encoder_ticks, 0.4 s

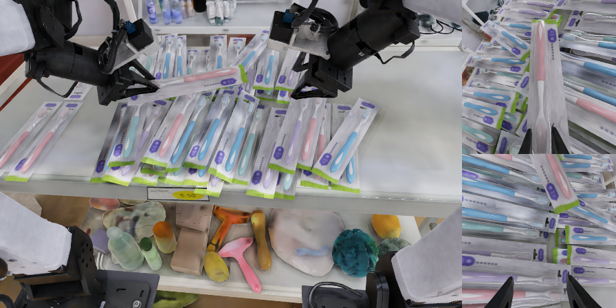R joints 7 82 72 -52 -32 -76, 327 -100 112, 34 57 -74, 93 -9 36, 52. L joints 11 78 60 -41 45 76, 335 174 98, 50 -61 -61, -87 -34 -36, 17. Camera -146 -46 417, 69 11 -72, 10 -99 -5
2127,2984,2873,1461,1689,1186,52,2171,2931,2732,1578,2556,2912,17

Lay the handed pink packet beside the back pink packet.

2058,2948,2861,1437,1712,1262,60,2277,2983,2788,1586,2531,2817,12
